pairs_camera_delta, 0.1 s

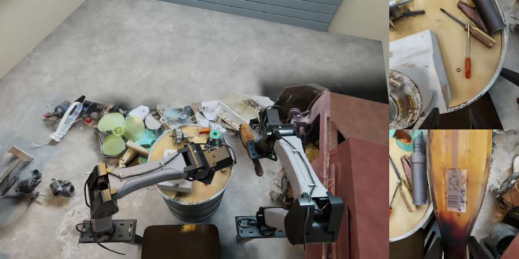R 234 94 865, -9 33 94, 98 -13 14, 31. L 21 155 811, 5 24 97, 92 35 -14, 37. Camera 925, -2 -52 -86

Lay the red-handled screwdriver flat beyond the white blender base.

R: position x=-2 y=+0 z=-7 rotation rx=+1.5 ry=-0.9 rz=-1.2 grip=-31 | L: position x=+19 y=+19 z=+37 rotation rx=+1.8 ry=-1.0 rz=-1.2 grip=-1
